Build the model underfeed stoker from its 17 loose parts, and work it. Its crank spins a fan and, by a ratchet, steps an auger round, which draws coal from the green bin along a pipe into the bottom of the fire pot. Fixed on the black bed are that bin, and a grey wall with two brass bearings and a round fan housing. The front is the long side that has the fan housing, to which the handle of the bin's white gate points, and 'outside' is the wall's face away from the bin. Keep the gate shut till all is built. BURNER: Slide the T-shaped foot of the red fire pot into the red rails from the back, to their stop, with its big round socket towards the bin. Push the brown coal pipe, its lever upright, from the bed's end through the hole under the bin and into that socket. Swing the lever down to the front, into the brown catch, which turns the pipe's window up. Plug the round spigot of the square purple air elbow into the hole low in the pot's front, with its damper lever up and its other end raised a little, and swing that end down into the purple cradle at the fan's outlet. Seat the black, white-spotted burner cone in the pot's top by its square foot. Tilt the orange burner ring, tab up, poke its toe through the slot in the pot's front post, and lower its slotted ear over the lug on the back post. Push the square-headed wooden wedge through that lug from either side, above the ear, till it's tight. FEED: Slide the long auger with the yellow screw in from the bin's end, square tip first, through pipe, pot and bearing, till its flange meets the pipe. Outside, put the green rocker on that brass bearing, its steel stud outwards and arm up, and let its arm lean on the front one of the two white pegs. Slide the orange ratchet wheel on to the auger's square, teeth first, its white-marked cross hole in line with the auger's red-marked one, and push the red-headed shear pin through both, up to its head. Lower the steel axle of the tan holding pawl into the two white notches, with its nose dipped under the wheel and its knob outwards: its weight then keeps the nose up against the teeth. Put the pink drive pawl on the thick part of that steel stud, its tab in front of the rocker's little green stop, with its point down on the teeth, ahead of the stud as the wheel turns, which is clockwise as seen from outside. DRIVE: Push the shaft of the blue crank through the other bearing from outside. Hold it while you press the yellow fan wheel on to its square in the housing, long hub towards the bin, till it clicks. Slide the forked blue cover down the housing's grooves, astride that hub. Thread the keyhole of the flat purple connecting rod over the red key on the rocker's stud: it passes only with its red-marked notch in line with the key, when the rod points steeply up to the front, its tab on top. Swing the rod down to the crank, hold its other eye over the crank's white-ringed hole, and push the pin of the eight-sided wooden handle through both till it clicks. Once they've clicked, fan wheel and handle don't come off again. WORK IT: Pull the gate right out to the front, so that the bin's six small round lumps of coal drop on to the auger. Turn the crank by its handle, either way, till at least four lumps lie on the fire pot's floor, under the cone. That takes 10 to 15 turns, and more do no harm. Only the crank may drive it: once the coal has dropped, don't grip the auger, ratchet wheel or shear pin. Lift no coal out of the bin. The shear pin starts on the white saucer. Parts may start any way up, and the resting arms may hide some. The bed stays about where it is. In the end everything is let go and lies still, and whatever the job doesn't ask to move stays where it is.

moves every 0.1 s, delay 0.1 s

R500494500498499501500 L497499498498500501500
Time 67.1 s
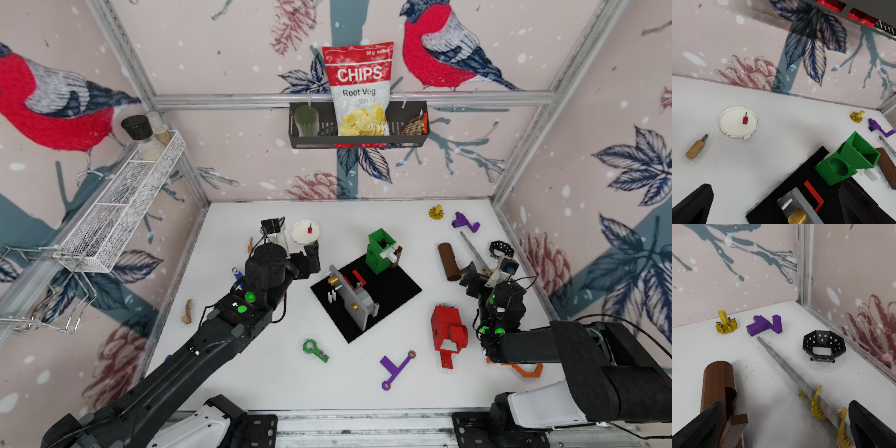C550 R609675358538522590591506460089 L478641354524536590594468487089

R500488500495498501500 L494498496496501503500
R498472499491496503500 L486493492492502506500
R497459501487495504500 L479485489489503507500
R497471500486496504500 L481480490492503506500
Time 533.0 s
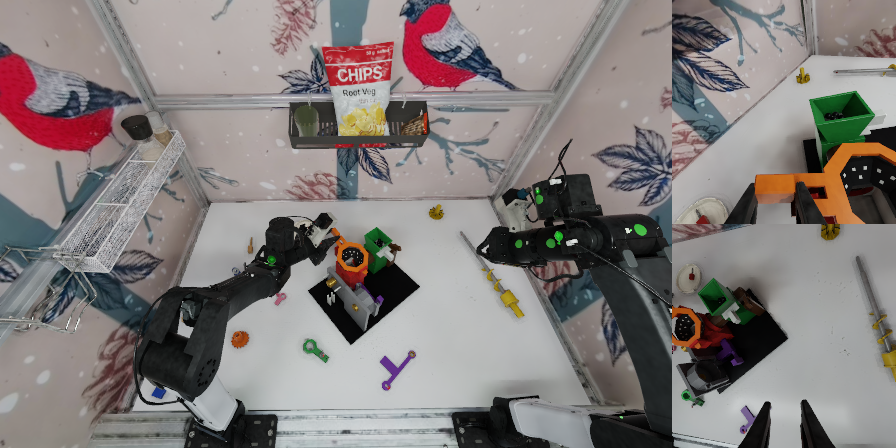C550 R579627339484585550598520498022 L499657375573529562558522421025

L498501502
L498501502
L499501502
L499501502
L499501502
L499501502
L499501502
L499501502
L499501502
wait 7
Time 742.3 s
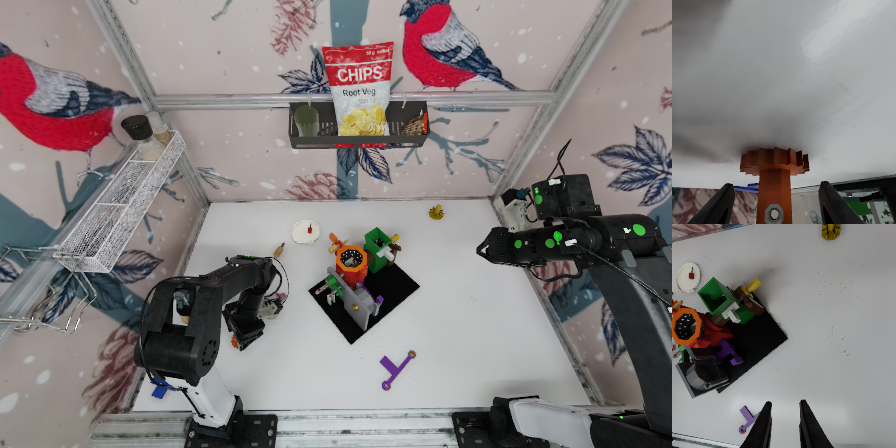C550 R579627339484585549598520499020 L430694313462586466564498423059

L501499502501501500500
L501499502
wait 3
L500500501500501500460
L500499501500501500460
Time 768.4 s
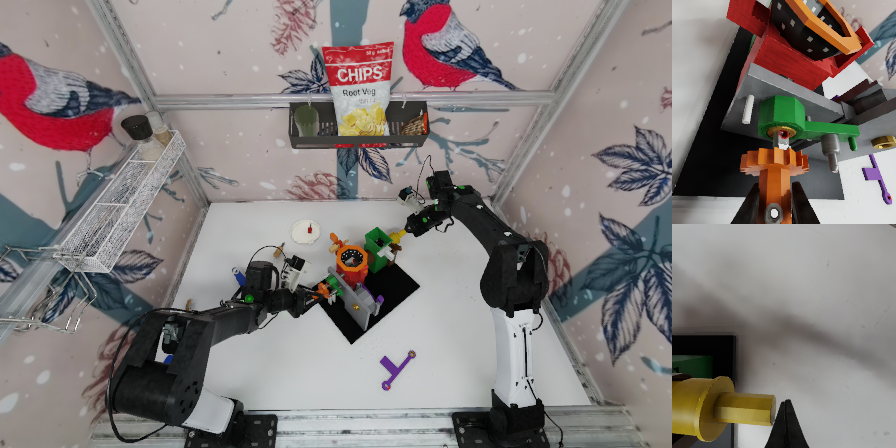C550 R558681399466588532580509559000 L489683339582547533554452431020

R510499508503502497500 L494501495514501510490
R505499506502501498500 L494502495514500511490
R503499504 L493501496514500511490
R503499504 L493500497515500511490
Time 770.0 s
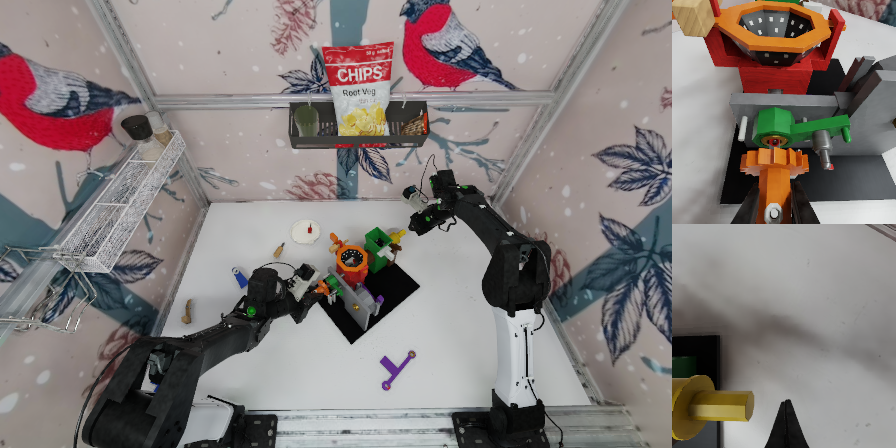C550 R561681400469589534581507558000 L488681341572549549559493420020

R501499503 L494504495
R501499503 L495503495
R501501501 L495503495
L495504495
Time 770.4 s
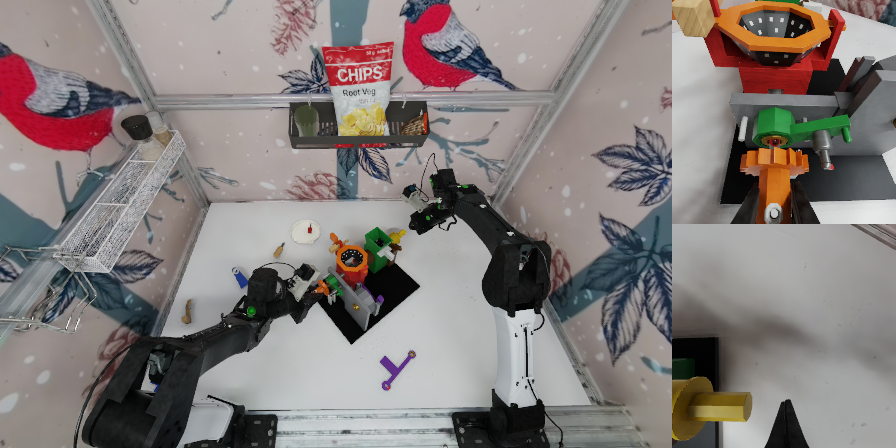C550 R561680401469588535582506558000 L488681341572549549559493420020

R501503500 L495504495
R500503500 L494504495
R500503500 L495504495
R501503500 L495503495
R500503500 L495504495
R500503500 L495504495
R500502500 L494504495
R500501500 L495504495
R500500500 L495504495
L495504495
L495504495
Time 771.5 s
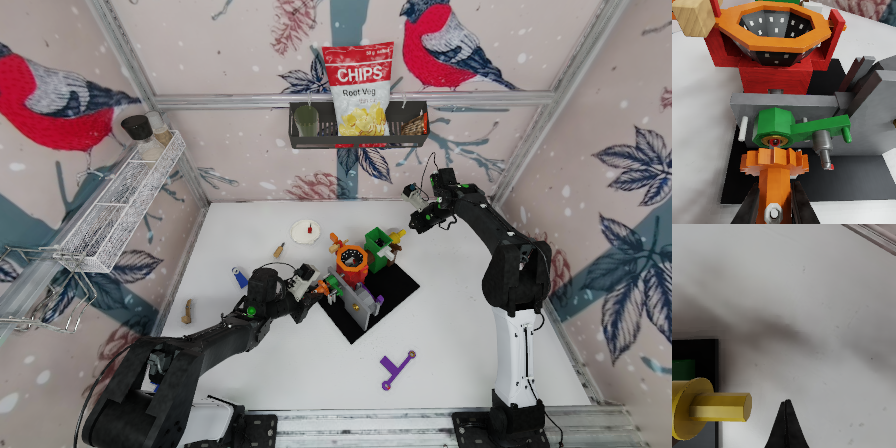C550 R561679402469588536582505558000 L488681341572549549559494420020

R500503498 L495504495
R500504498 L495503496
R500504498 L497501498
R500504498 L498500499
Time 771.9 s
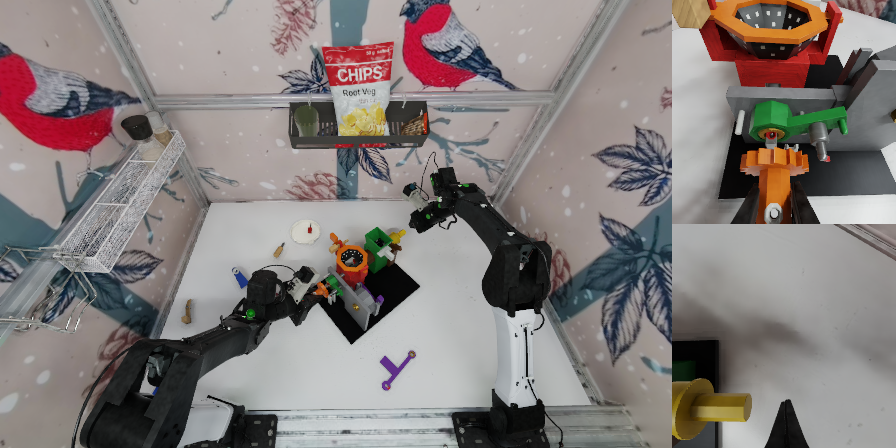C550 R561679402469588536582505558000 L487682340572550549559494420020

R500504498 L499501499
R500504498 L499501499
R500504498 L499501499
R500503498 L498501499
R500503499 L498501499
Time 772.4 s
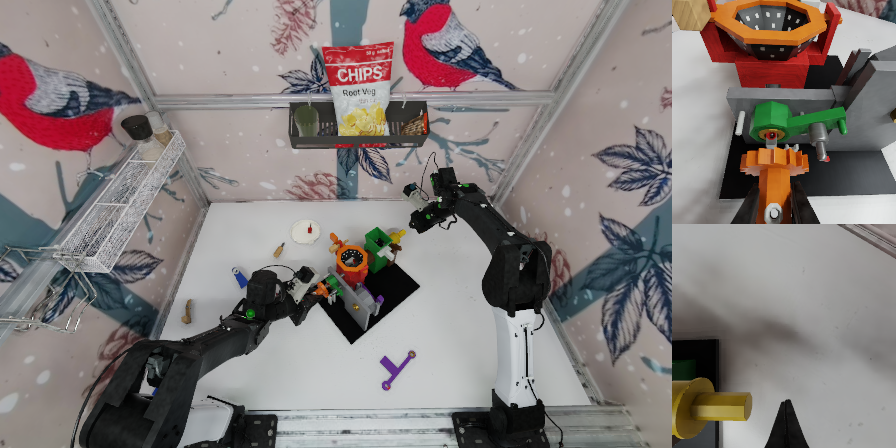C550 R561679402469588536582505558000 L487682340572550549559495419020

R500503499 L499501499
R500503500 L499502499
R500503500 L499502499
R500503500 L499502499
R500503500 L499501499
R500503500 L499502499
R500503500 L499502499
R500503500 L499501499
R499502499500499502500 L499502499
R499502499501498505500 L499502499
R497499498501496510500 L499501499
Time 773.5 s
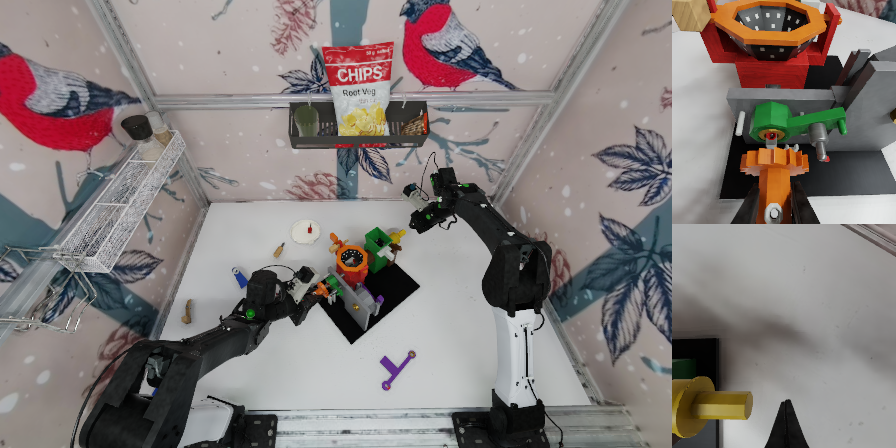C550 R561679401469588536581505558000 L487682340572550549559495419020

R495497496501494514500 L499501499
R493500496500493518500 L499502499
R490504495499492519500 L499502499
R489505495499493517500 L499502499
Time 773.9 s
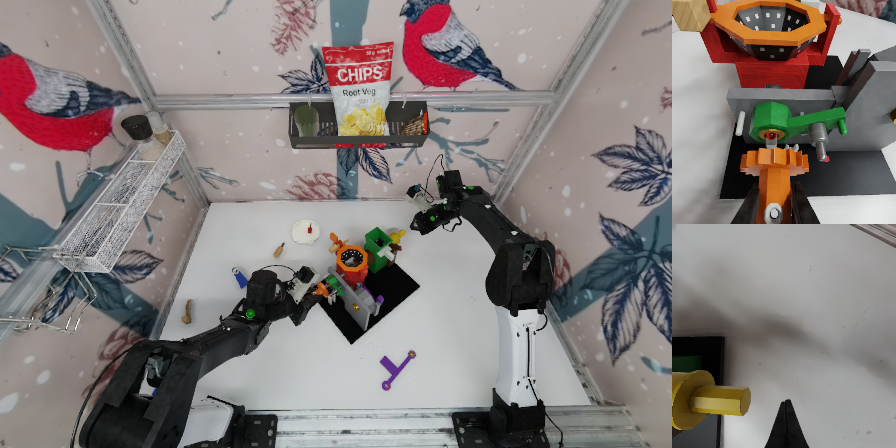C550 R561680401457584533578516561000 L487682340572550549559495419020

R487509494498493517500 L499501499
R487513494498493517500 L499501499
R489514494497494514500 L499502499
R491514495497495512500 L499501499
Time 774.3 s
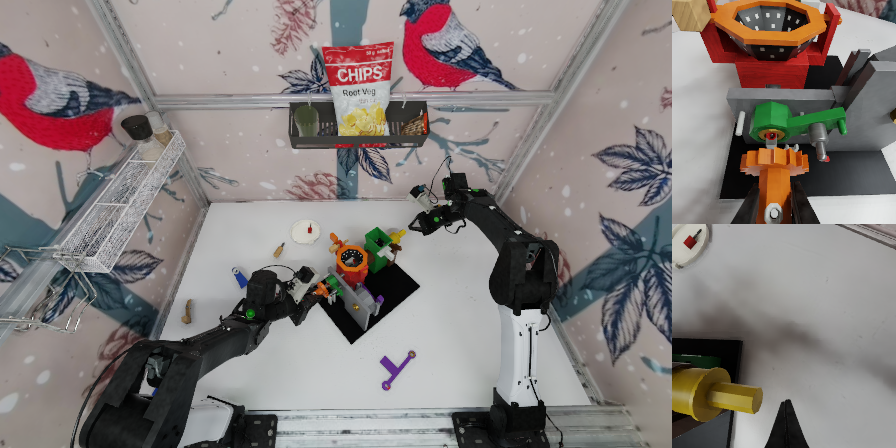C550 R560680400446578532573524564000 L487682340572550549559495419020

R492514495497495511500 L499502499
R492514495497496509500 L499502499
R494515495497497507500 L499502499
R495509496498498504500 L499502499
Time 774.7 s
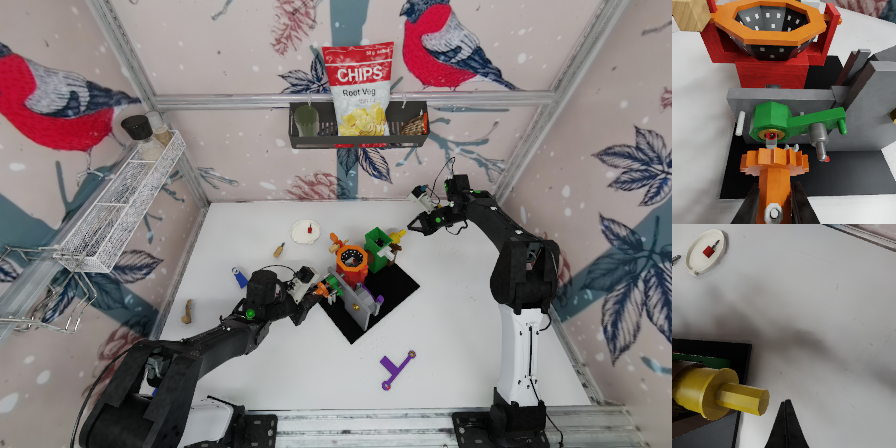C550 R559679400440574530569529566000 L487682340572550549559495419020

R496504497499499502500 L499502499
R496504498 L499502499
R496504498 L499501499
R496504498
R497504498
R497504498
R497504498
R497504498
R496504498
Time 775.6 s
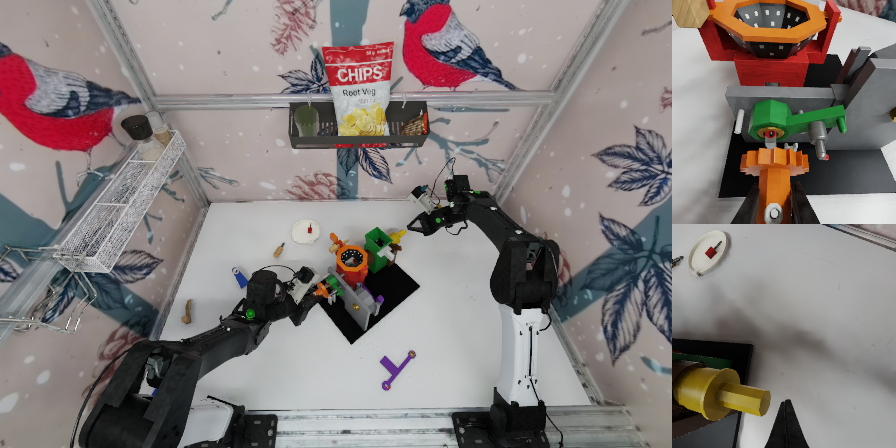C550 R558679400440574530569529566000 L487682339571550549559494419020

R497504498
R497504498
R498504497
R498504497
R498504497
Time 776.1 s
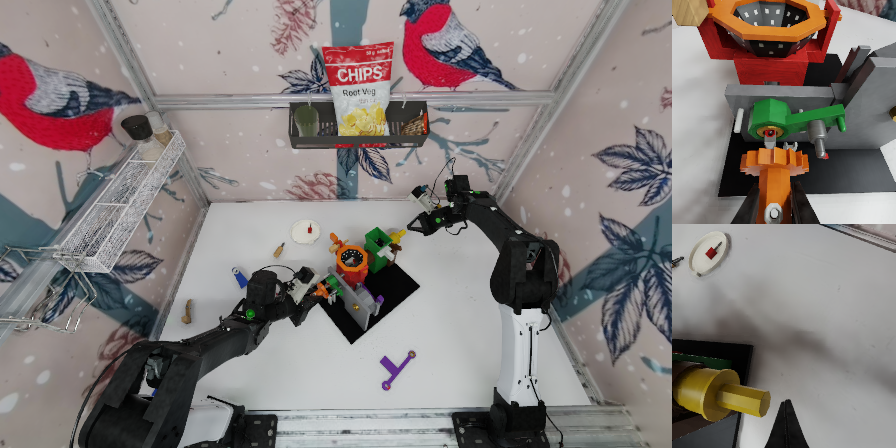C550 R558679400439573530569529566000 L487682339571550549559494419020

R498503498
R498503498
R498503498
R498503498
R498503498
R497503498
R498502498
R499502499
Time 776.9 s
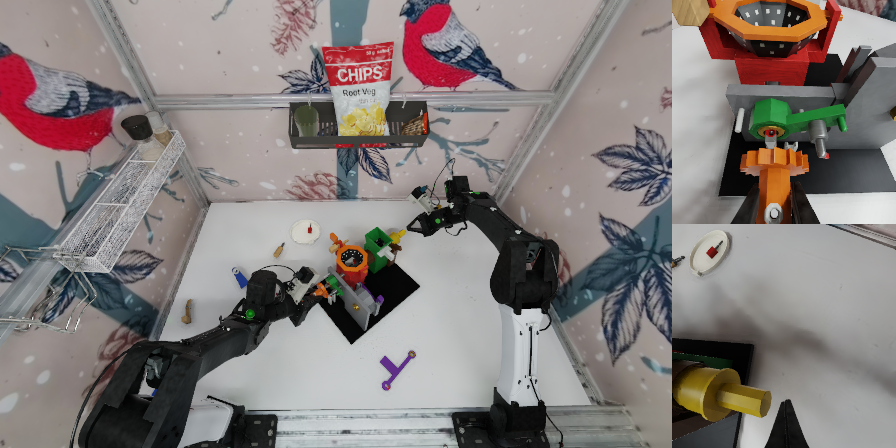C550 R558680400439573530568530566000 L487682339571550549559494420020

hold
R499502499
R499502499
R499502499
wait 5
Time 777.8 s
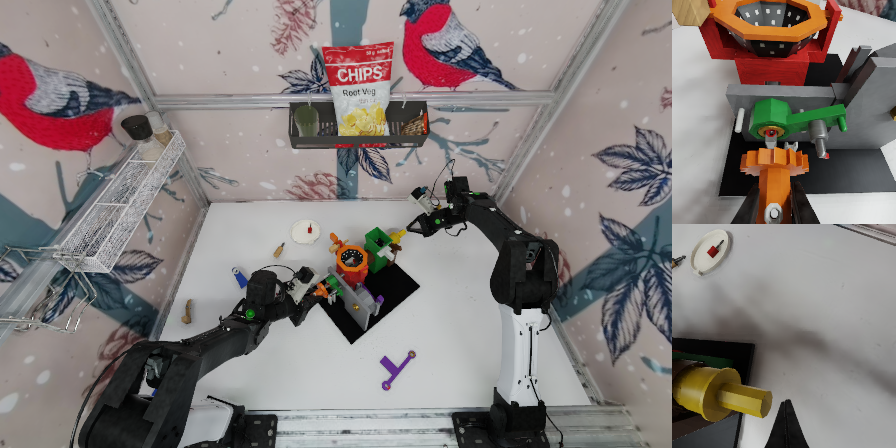C550 R558680399438573530568531566000 L487682339571550549559494420020

hold
L500500501
L499500501
L499500502
L499500502500499500490
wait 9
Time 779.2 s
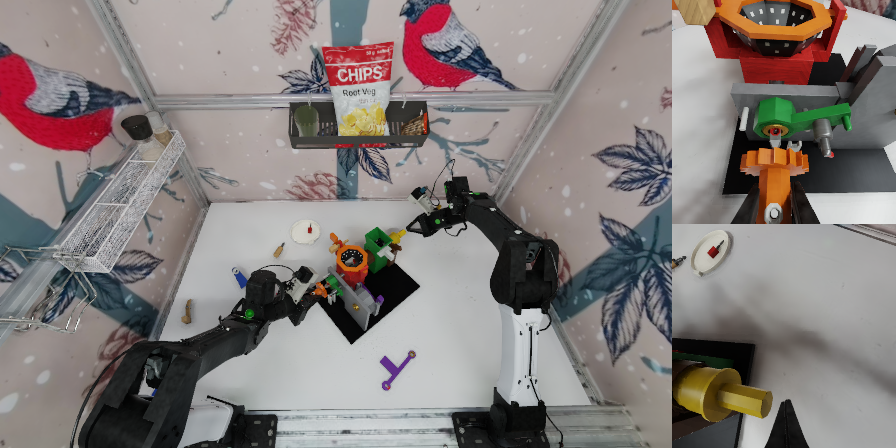C550 R558680399438573529568531566000 L486682340571550550560495420020

R499500499
R498500498
R495500496
R493498495
R490494495
R488488496
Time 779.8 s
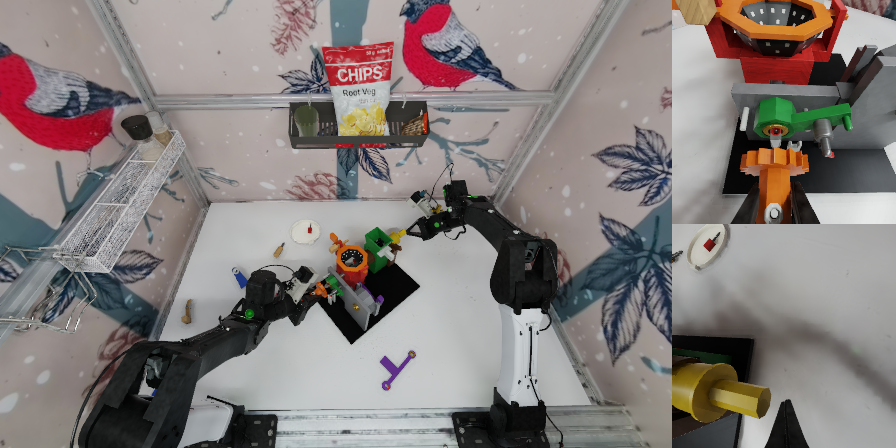C550 R557684397438574527569533565000 L486682340571550550560495420020

R490483498504499500500
R491479499505499500500
R492477499506500500500
R492478498505500500500
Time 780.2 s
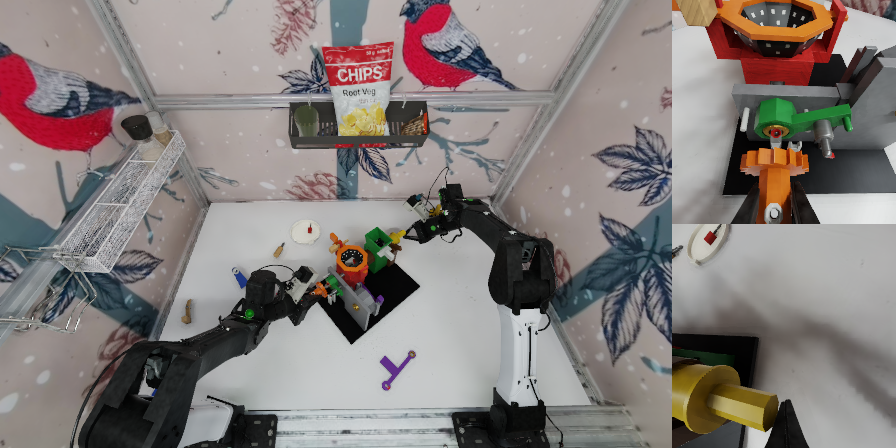C550 R555686396438574526568535564000 L486682340571550550560495420020

R491478497505499500500
R491479499505499500500
R493480499505499500500
R495480500505500500500
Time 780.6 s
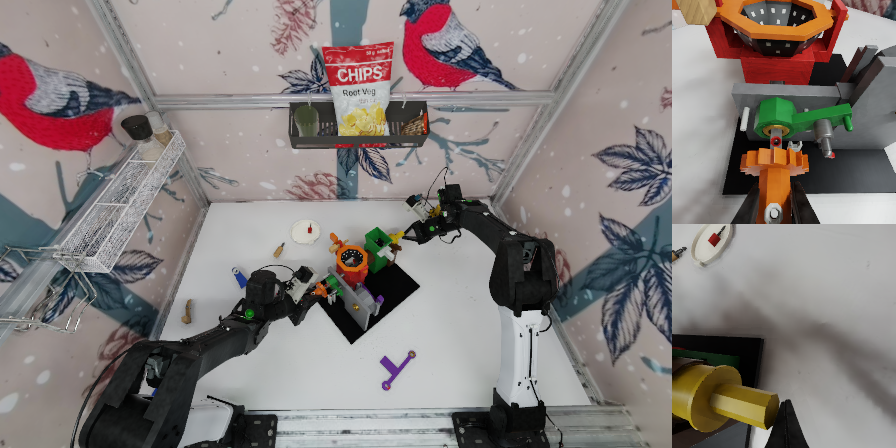C550 R554685395438574526568535564000 L486682340571550550560495420020

R495480500505500499500
R496480500505499499500
R496480500505499499500
R496480501505499499500
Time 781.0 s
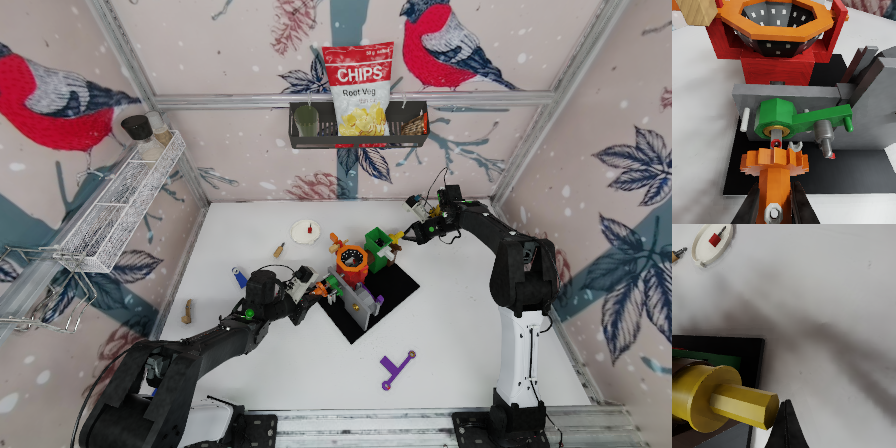C550 R554685395437573526568535564000 L486682340571550550560495420020

R496480501505499499500
R496480501505499499500
R496480501505499499500
R496480501505499499500
R497482501505499499500
R498486501503500499500
R499494500
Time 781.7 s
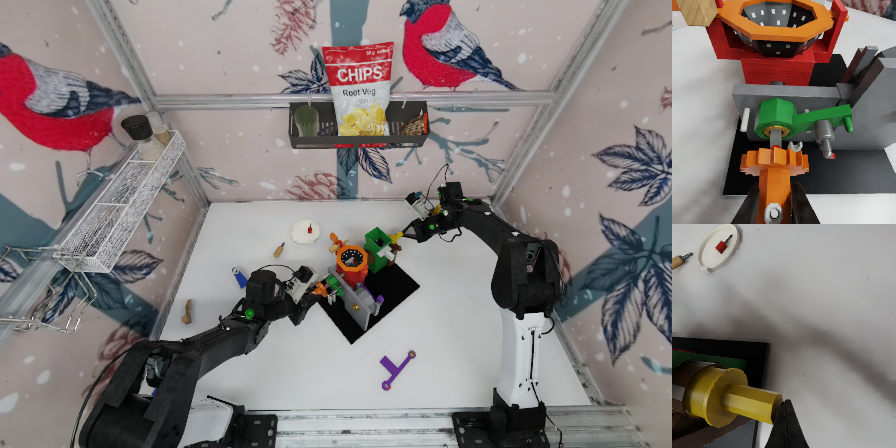C550 R552680395437572529568532566000 L486682340571550550560495420020

hold
hold
hold
hold
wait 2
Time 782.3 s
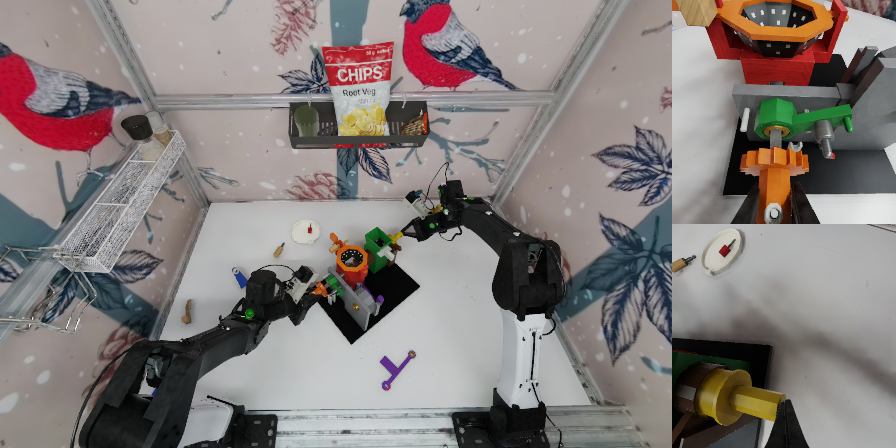C550 R552680395438573529568532566000 L486682340571550550560495420020

hold
R499501499
R498501498
R495500496
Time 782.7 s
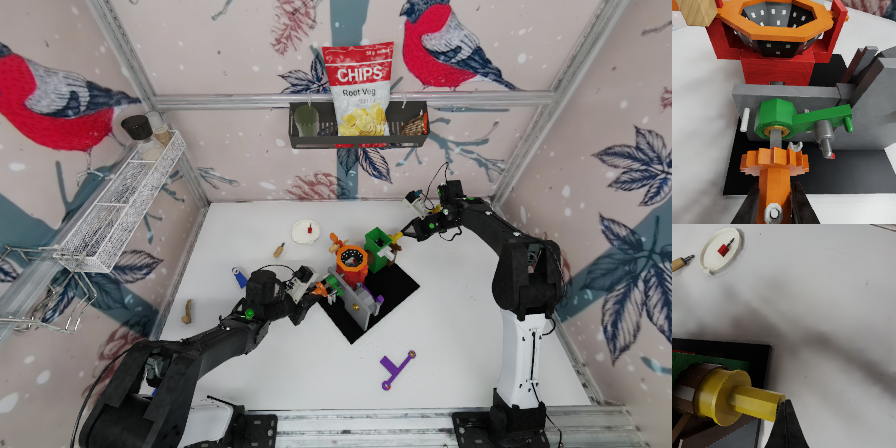C550 R552680395438573529568531566000 L486682340571550550560495420020

R492500494
R489500492 L501500500498500498490
R487500490 L502500501496500497490
R490500493 L504500502492500494490
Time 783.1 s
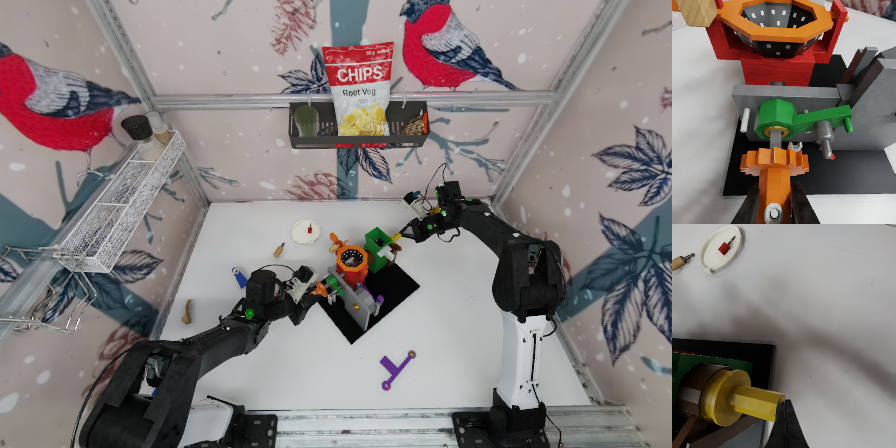C550 R550680393439574529568531566000 L487682340571550549560493420020

R493499495 L506500503489500491490
R496499498 L506500502487500489490
R496499498 L505500502485500488490
R496499498 L505500501484500488490
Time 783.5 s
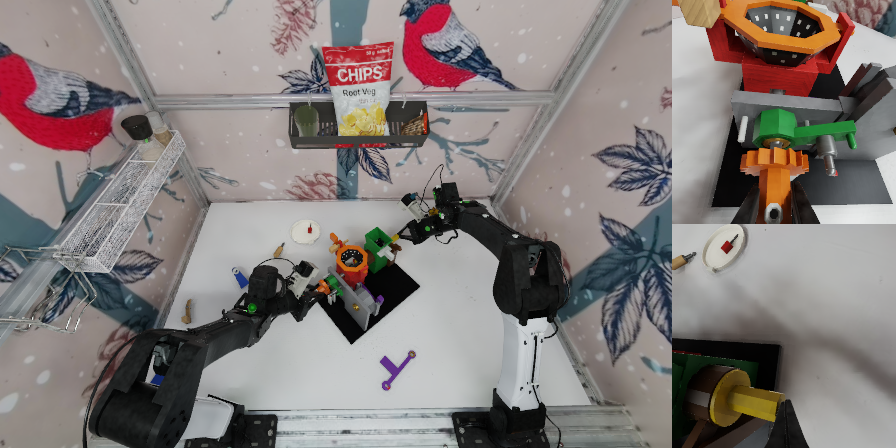C550 R549680393439574530569531565000 L489682341575549545559483421020

R496500497 L505499502484500488490
R495500495499498502500 L505499502484500488490
R495500494499497503500 L504499501484500487490
R495500494499497503500 L503499501486500489490
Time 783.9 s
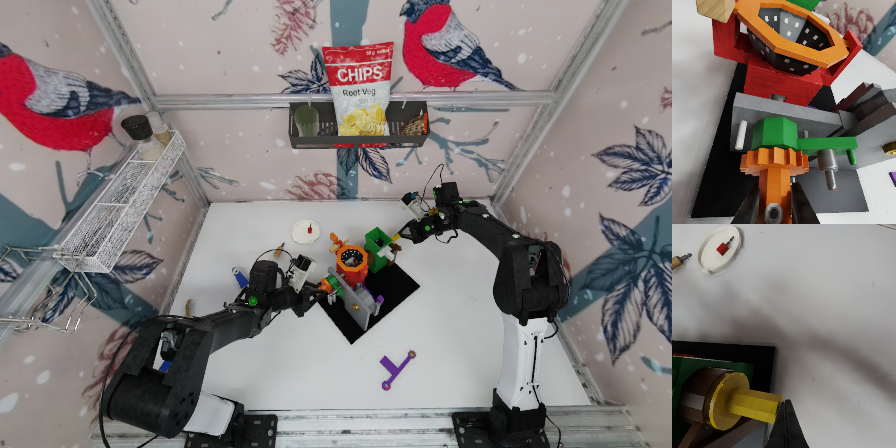C550 R550680394440574531570529565000 L490681342580546538556465425020

R494500494498497503500 L503499501489500491490
R494500493498497503500 L502499500493500494490
R494500493498497503500 L502499500496500496490
R495500493498497503500 L501499501498500498490
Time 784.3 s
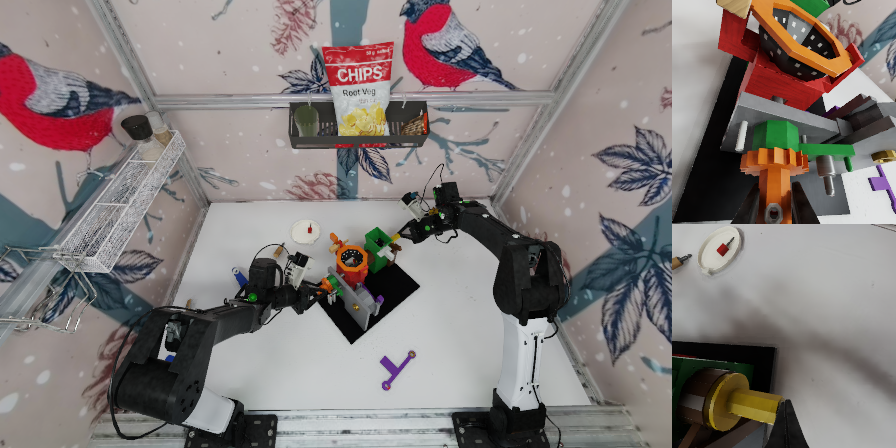C550 R550680394440574532570529565000 L491681342583544534553453430020

R495500493498497503500
R495500493498497503500
R495500493498497503500
R495500493498497503500
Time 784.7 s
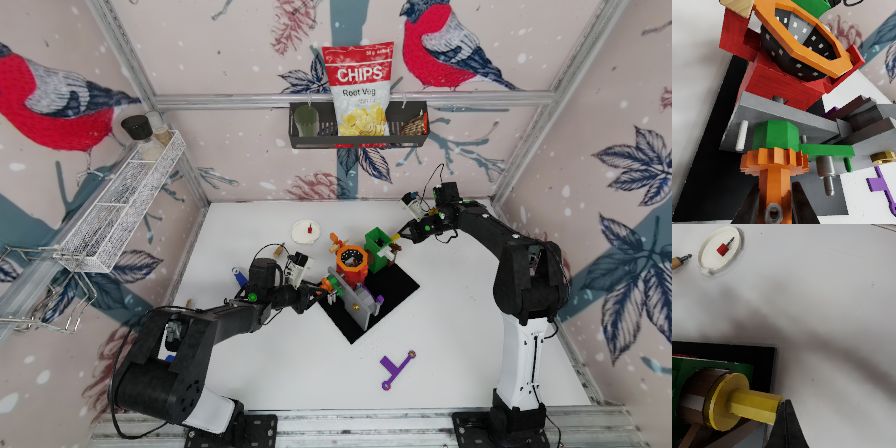C550 R550680394440574532570529565000 L491681342583544534553452430020

R495500493498497503500
R495500494498498503500
R495500494498498503500
R495500494498498502500
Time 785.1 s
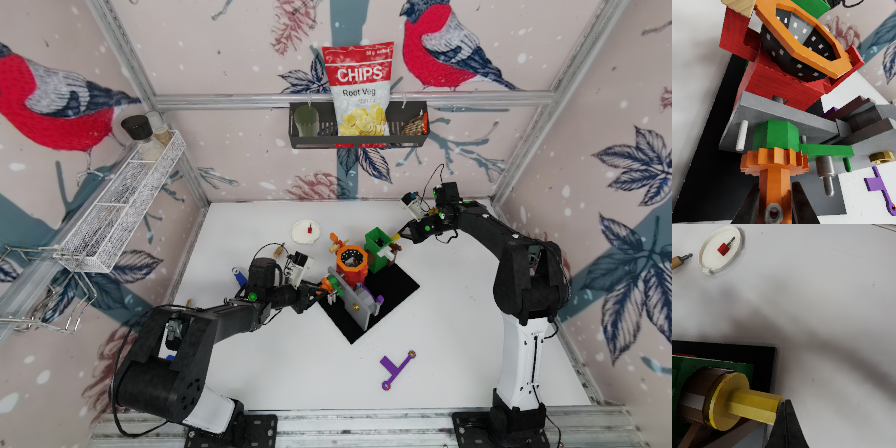C550 R550680394440574531570529566000 L491681342584543533553451431020

R495500494498498502500
R495500494498498502500
R495500495498498502500
R495500495498498502500
R495499495498498502500
R495499495498499502500
R495499496498499502500
R495499496498499502500
R495499495498499502500
R494500495498499502500
R493500494498499502500
R492500493498499502500
R491500492498499502500
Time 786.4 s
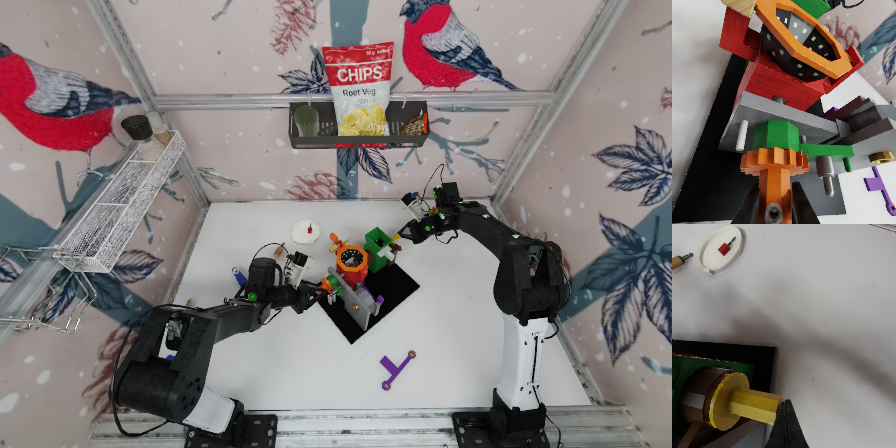C550 R550680393440573532569528566000 L491681342584543533553451431020

R491500492498499502500
R491500493498499502500
R491500493497499502500
R491500494497499502500
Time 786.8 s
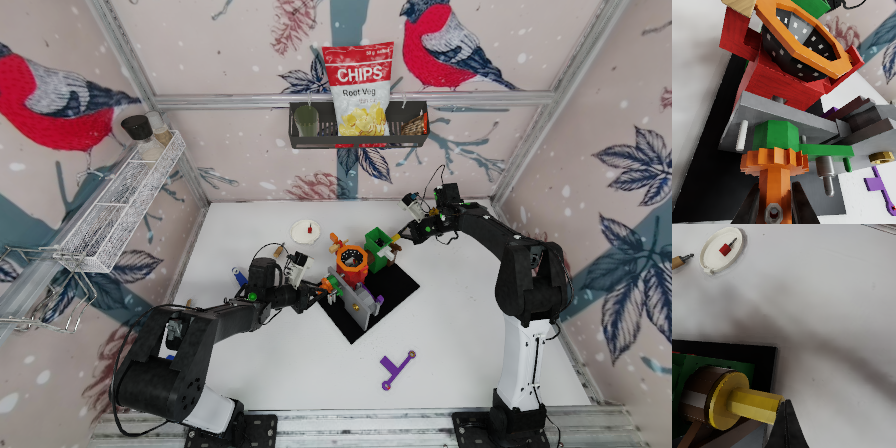C550 R550680393440573532569528566000 L491681342584543533553451431020

R491500493497499502500
R491500494497498502500
R491500494497498502500
R491500494497499502500
R491500494497499502500
R491500494497499502500
R491500494497499502500
R491500494497499502500
R492500494497499502500
R493500495498499502500
R494500495
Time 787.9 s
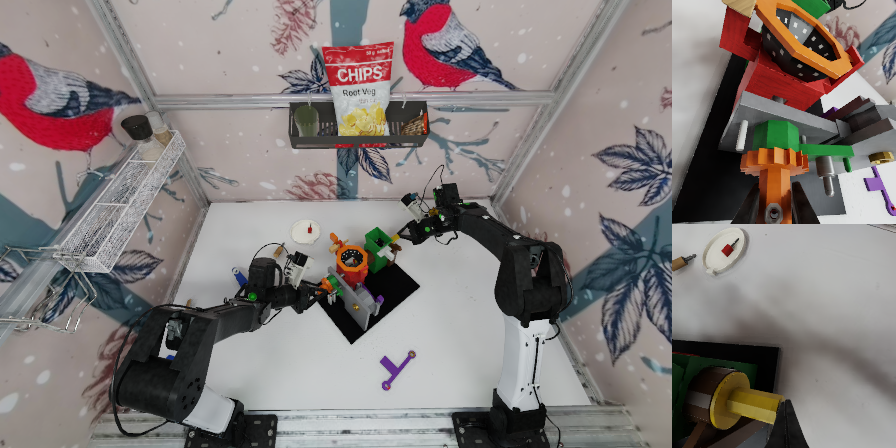C550 R549680393439573532569529566000 L491681342584543533553451431020

R494501495
R494501495
R494501495498499501500
R494501495497499501500
R494501495497499501500
R494500495497499501500
R494500495497499501500
R494500495497499501500
R497501498497499501500 L500500501
R500500500497499501500 L500500500500500500490
R503500503 L500500500500500500524
